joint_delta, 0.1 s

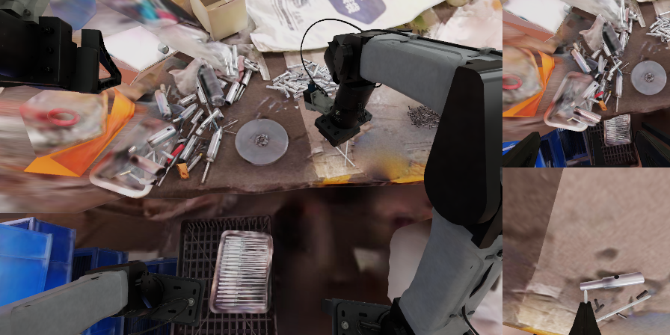R joints 15 122 91 -62 0 -26, 371 -126 19, -6 -2 -100, 66 -75 -3, 1. L joints 13 77 98 -83 6 12, 276 274 301, 48 0 -88, -1 -100 -1, 92. Camera 53 1 545, 40 10 -91, 12 -99 -6

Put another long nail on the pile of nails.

R500487523493499500499
